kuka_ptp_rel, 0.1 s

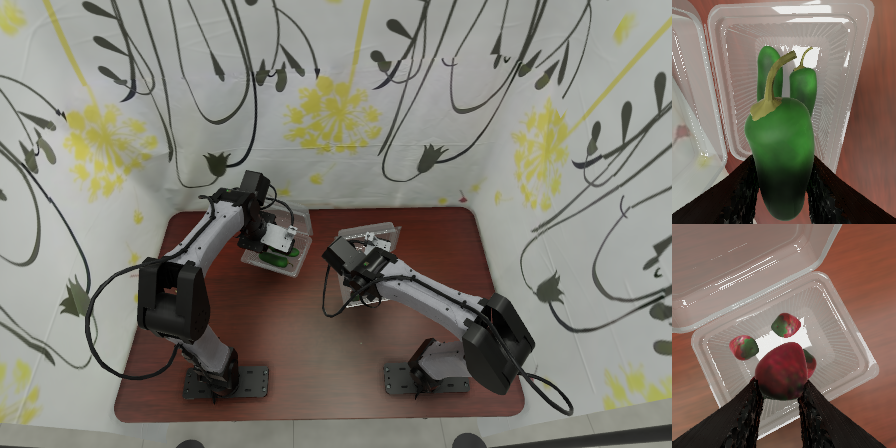R joints 46 73 50 -53 27 62, 224 -115 115, 47 -16 -87, -33 -94 -1, 26. L joints -14 94 73 -57 1 95, 330 156 119, 20 -8 -98, -92 32 -22, 32. Camera -176 -32 969, 55 0 -84, -2 -100 -1

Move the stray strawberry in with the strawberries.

R: PTP_REL {A1 -0.37, A2 1.60, A3 -2.05, A4 3.94, A5 -0.14, A6 -0.47}
R: GRIP(22.6)
L: PTP_REL {A1 -0.24, A2 1.26, A3 -1.28, A4 2.84, A5 -0.11, A6 -0.29}
L: GRIP(26.9)
